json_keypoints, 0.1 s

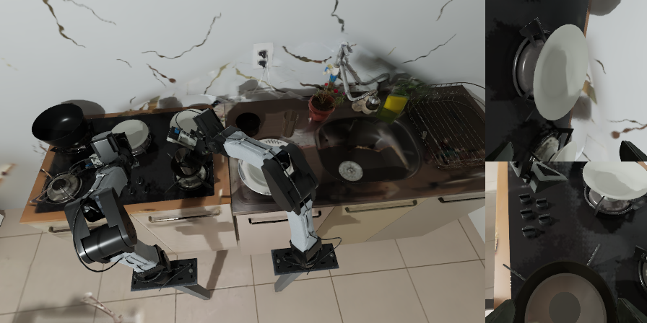R 363 143 158, 20 76 -62, 97 -23 3, 83. L 427 361 150, 81 21 -55, 53 15 84, 84. Camera -150 -34 902, 53 -3 -85, -10 -99 -3
{"right": {"points": [339.2, 51.1, 231.9, 312.5, 154.4, 156.6, 412.8, 130.9, 159.3]}, "left": {"points": [330.1, 335.7, 215.5, 454.5, 368.8, 193.1, 399.8, 353.8, 106.4]}}

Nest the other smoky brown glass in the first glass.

{"right": {"points": [339.8, 54.2, 211.4, 313.3, 156.3, 134.1, 413.8, 130.0, 134.8]}, "left": {"points": [330.2, 335.7, 215.5, 454.6, 368.8, 193.0, 399.9, 353.7, 106.4]}}
